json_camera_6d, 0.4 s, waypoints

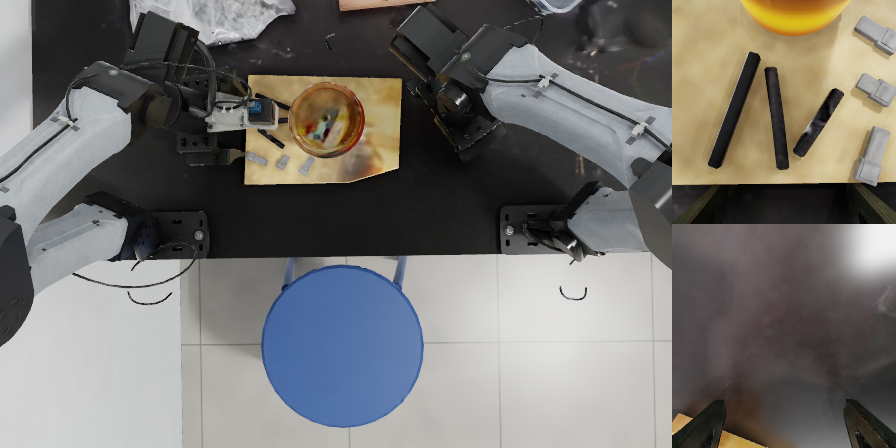R 161 -151 846, 6 2 100, 59 81 -5, 84. L -141 -143 868, 49 3 87, -4 100 -1, 83. Camera 874, -5 -1 -100
{"right": {"position": [0.161, -0.151, 0.846], "rotation": [0.805, -0.592, -0.032, 0.590, 0.805, -0.053], "gripper": 0.084}, "left": {"position": [-0.141, -0.143, 0.868], "rotation": [0.871, 0.030, -0.491, -0.039, 0.999, -0.009], "gripper": 0.083}}

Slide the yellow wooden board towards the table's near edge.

{"right": {"position": [0.158, -0.154, 0.851], "rotation": [0.805, -0.592, -0.035, 0.591, 0.806, -0.045], "gripper": 0.083}, "left": {"position": [-0.135, -0.134, 0.868], "rotation": [0.853, -0.222, -0.473, 0.233, 0.972, -0.036], "gripper": 0.083}}
